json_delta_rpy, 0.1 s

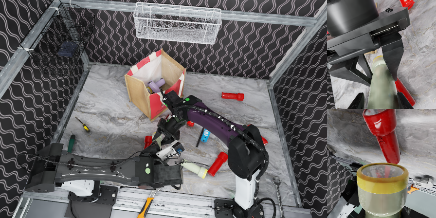R 216 60 136, -41 55 -72, -31 -83 -46, 35. L 174 55 174, 81 -2 -59, -48 -59 -64, 40. Camera -85 20 884, 53 4 -85, 11 -99 2

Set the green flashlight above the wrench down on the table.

{"right": {"position": {"x": 0.3, "y": 0.0, "z": -0.3}, "rotation": {"roll": -0.2, "pitch": -0.2, "yaw": 0.0}, "grip": 0.17}, "left": {"position": {"x": 0.7, "y": -1.1, "z": 1.6}, "rotation": {"roll": -0.1, "pitch": -0.7, "yaw": -0.2}, "grip": 0.13}}
